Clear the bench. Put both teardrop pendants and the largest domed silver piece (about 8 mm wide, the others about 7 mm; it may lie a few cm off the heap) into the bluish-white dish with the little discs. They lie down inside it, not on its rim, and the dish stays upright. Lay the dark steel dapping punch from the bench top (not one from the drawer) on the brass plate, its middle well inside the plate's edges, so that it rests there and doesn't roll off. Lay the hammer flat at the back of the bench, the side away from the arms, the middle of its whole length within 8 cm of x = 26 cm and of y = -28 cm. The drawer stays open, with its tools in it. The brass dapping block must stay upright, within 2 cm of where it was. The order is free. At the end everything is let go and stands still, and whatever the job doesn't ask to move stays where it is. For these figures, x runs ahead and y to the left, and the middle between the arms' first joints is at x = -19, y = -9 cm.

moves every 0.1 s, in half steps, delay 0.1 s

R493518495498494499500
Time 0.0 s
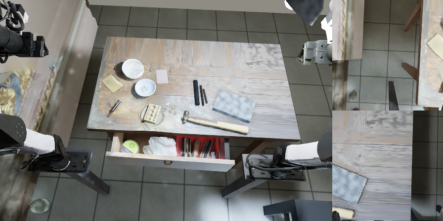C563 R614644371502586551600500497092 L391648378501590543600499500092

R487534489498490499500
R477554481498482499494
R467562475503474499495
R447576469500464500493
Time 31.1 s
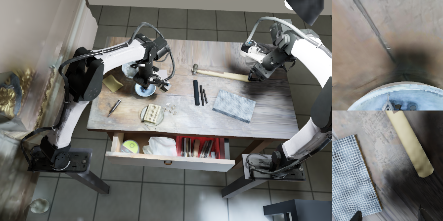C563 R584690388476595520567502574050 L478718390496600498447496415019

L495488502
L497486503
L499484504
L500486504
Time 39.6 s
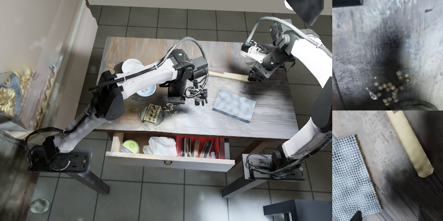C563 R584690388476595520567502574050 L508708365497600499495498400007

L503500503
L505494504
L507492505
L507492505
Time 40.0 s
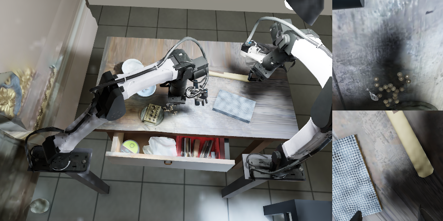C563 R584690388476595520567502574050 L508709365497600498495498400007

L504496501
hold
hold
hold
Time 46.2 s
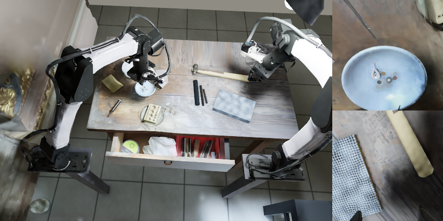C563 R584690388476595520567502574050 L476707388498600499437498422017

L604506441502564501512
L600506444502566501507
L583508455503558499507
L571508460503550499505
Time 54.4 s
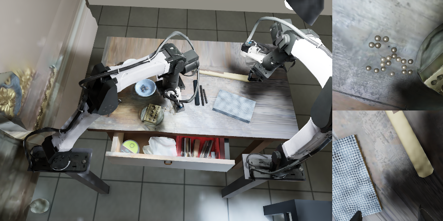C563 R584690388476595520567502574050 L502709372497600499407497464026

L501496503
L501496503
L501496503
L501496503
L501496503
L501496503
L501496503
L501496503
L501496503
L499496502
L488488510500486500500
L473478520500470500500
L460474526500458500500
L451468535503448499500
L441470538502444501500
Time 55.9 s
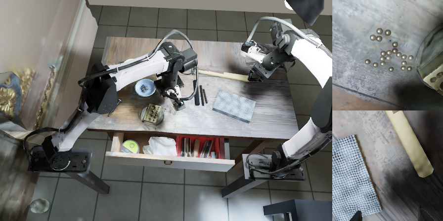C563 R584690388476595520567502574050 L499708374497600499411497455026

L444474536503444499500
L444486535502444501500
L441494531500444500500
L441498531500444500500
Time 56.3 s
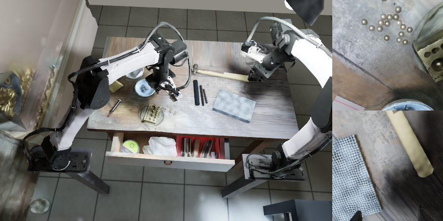C563 R584690388476595520567502574050 L492706379497600499426497433026

L441498531500442500500
L446504531500444500500
L449510528500446500500
L459524517500460500500
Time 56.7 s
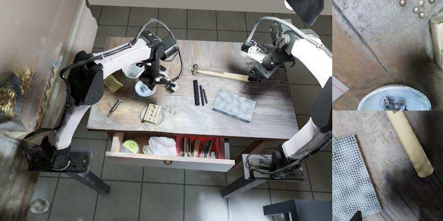C563 R584690388476595520567502574050 L484708385498600499445498416026

L470532506499474502500
L479528499499486502500
L484522496499492502500
L486516497499494502500
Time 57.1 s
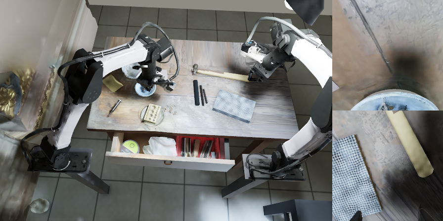C563 R584690388476595520567502574050 L482714387498600499455498411026

L486512497499494502500
L486508497499494502500
L484506496499494502500
L484502496499494502514
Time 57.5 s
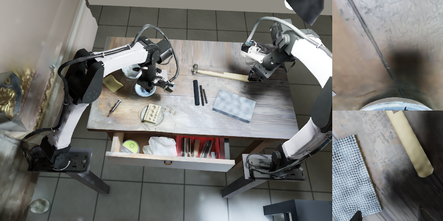C563 R584690388476595520567502574050 L482716387498600499456498410026

L486500497499494502507
L485496499499494502500
L487496500
L489494500
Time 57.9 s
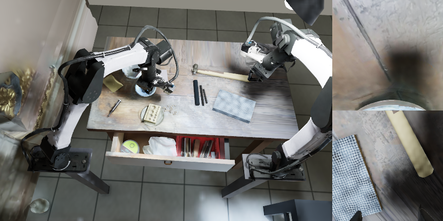C563 R584690388476595520567502574050 L481717386498600498456498410033

L491494501
L496492500
L497480501
L500470500
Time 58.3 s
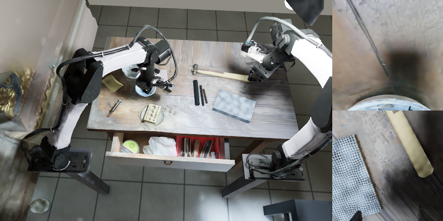C563 R584690388476595520567502574050 L480717386498600498458498409033

L493450506
L490428515
L496438522507502494500
L505456521507502494500
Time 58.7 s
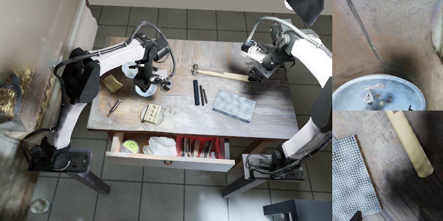C563 R584690388476595520567502574050 L477711386496600496459495409033

L507480509503504497500
L509492505
L507494505
L507496505
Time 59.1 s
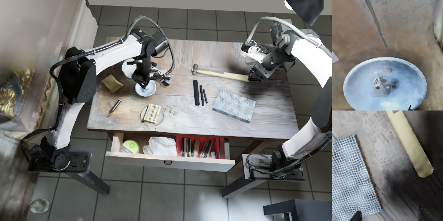C563 R584690388476595520567502574050 L477707387497600498460497408033

L507498503
L504502501
L503506499
L501508498
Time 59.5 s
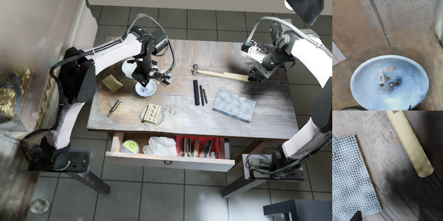C563 R584690388476595520567502574050 L478706388499600500459499409033

L501508498
L501508498
L501510498
L501510498
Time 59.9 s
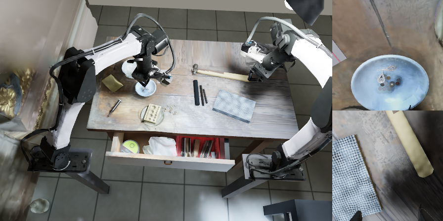C563 R584690388476595520567502574050 L478706388499600500458499409033

L498510499
L498508499
L500504500
hold
hold
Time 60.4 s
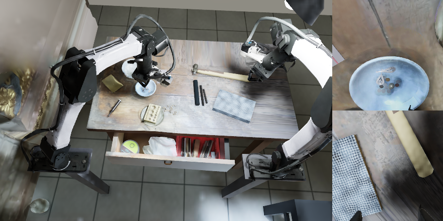C563 R584690388476595520567502574050 L478707388498600499458498409033

hold
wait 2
L485500490500488500500
L468502477500474500500
L451502465500456500500
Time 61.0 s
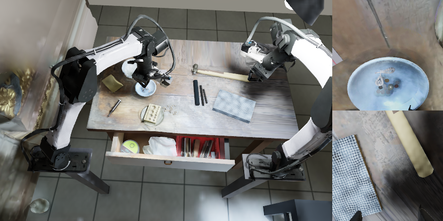C563 R584690388476595520567502574050 L477708387497600498460497408033

L449486466503440497500
L449472472508430495500
L448474474506424496500
L445482471505422498500
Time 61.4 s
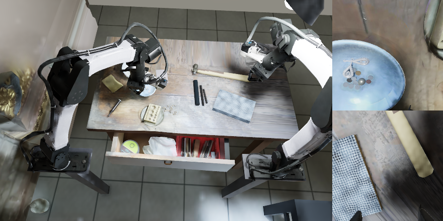C563 R584690388476595520567502574050 L470710381496600497484496401033

L446486469505422498500
L446486467505422498500
L446486469506422496500
L445488471506420496500
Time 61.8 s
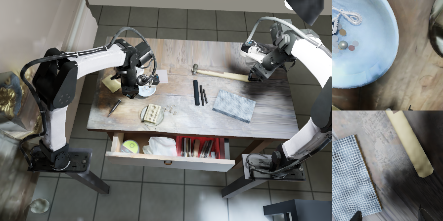C563 R584690388476595520567502574050 L462710376496600496520497402033

L444490468503420497500
L446492469503420497500
L448494468505422498500
L448496468505422498500
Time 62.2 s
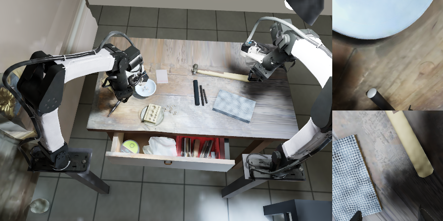C563 R584690388476595520567502574050 L454710371497600496554499416033

L448498468505422498500
L456500475503436497495
L465500478503448497495
L479500488503468497500
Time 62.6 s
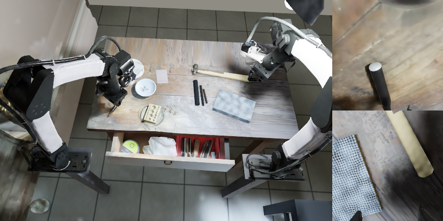C563 R584690388476595520567502574050 L447711367497600496578500438030

L486496491503480497500
L491494495504488495500
L491494495504492495500
L493494495504492495500
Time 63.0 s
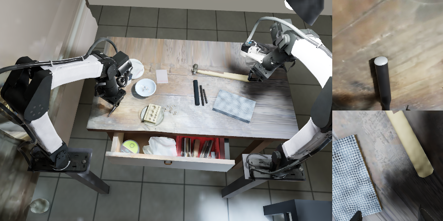C563 R584690388476595520567502574050 L446712366497600496583500444029

L491494495503494497500
L494494498503496497500
L496498499
hold
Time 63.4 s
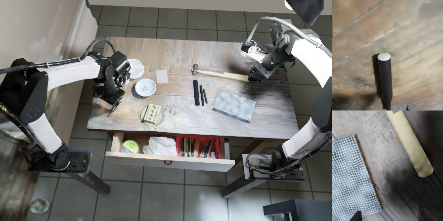C563 R584690388476595520567502574050 L445711365499600498585500447029

hold
hold
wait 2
L503512508500498500500
L505524515500496500500
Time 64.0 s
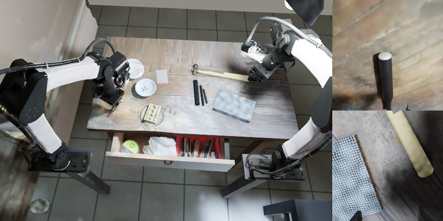C563 R584690388476595520567502574050 L445711366499600499585500447029

L503534514497494501500
L500546506494496504500
L498548499492498505500
L496542494492498505500
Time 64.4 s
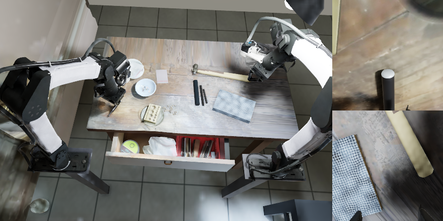C563 R584690388476595520567502574050 L447714369501600502586500449029

L497534492493498506500
L497530492494500504500
L497528492494500504500
L497526492493500506500
